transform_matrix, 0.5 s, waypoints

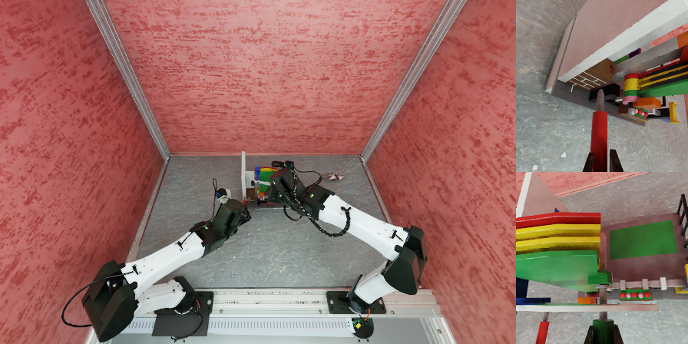R 332 -18 242, 69 26 -67, 4 -95 -32, 14. L 290 101 176, 77 -31 -56, 14 -77 62, 11. Camera -126 56 892, 64 -1 -77, 0 -100 1
right matrix: 0.719 0.043 0.693 0.332 -0.194 -0.946 0.260 -0.018 0.667 -0.322 -0.672 0.242; gripper: 0.014
left matrix: 0.625 0.135 0.769 0.290 0.551 -0.774 -0.312 0.101 0.553 0.618 -0.558 0.176; gripper: 0.011

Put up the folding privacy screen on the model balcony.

right matrix: 0.719 0.017 0.695 0.329 -0.202 -0.951 0.233 -0.022 0.665 -0.308 -0.680 0.240; gripper: 0.000
left matrix: 0.555 0.051 0.831 0.282 0.773 -0.402 -0.492 0.064 0.309 0.914 -0.262 0.217; gripper: 0.000
